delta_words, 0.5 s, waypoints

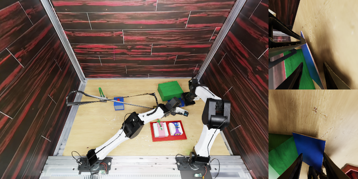R 396 831 543, -5 98 20, 20 21 -96, 54. L 334 850 518, 60 61 52, -28 77 -57, 55. Camera 883, -1 77 64, 100 1 0

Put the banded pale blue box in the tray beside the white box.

R left 3 up 8 away 10 tipaway 3 tipleft 1 open 1 L left 4 down 2 away 8 tipaway 1 ccw 1 open 1
